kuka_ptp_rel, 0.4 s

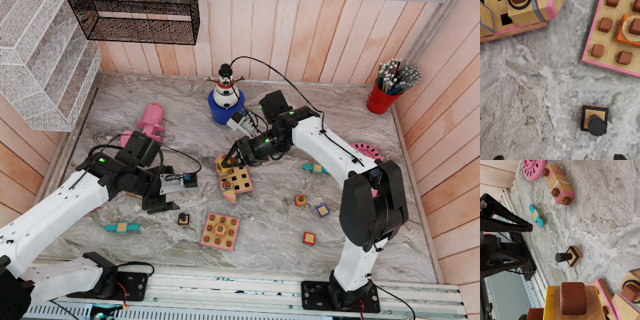R joints 28 107 86 -52 -54 3, 292 0 172, -22 80 -56, 44 -43 -79, 42. L joints -26 69 52 -52 18 54, 213 140 128, 17 -43 -89, -98 -14 -12, 65. Camera -91 -30 853, 50 1 -86, 4 -100 2

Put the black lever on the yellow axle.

R: GRIP(29.8)
L: PTP_REL {A1 -0.42, A2 1.58, A3 -2.88, A4 1.88, A5 -0.96, A6 1.04}
L: GRIP(64.8)
